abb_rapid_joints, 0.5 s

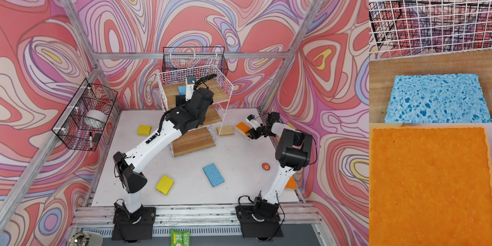R joints -19 118 80 -28 -29 -47, 465 -379 58, 50 34 -79, 56 -83 0, 57. L joints -50 106 120 -38 -56 -19, 410 35 433, 96 15 -22, 15 -99 -2, 86. Camera -132 57 884, 64 -1 -77, -1 -100 0
T_ROB_R: MoveAbsJ [-19.4,117.5,80.0,-27.9,-29.4,-46.8], vmax, fine, tool0;
T_ROB_R: g_MoveTo 56.7;
T_ROB_L: MoveAbsJ [-50.0,106.1,120.2,-37.7,-56.4,-18.7], vmax, fine, tool0;
T_ROB_L: g_MoveTo 85.7;

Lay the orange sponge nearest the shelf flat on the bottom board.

T_ROB_R: MoveAbsJ [-18.2,109.0,69.7,-23.1,-28.7,-43.3], vmax, fine, tool0;
T_ROB_R: g_MoveTo 16.6;
T_ROB_L: MoveAbsJ [-53.6,105.3,123.0,-42.2,-60.7,-22.6], vmax, fine, tool0;
T_ROB_L: g_MoveTo 86.7;
